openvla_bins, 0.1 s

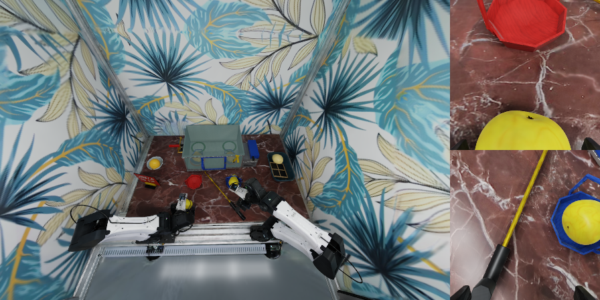R 82 265 807, -48 22 85, 48 -75 46, 81. L -231 330 857, 10 -20 98, 99 11 -8, 91. Camera 923, 3 -60 -80

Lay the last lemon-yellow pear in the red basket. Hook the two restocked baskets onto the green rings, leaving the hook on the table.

129 130 128 127 122 115 221 128 128 128 128 128 128 247
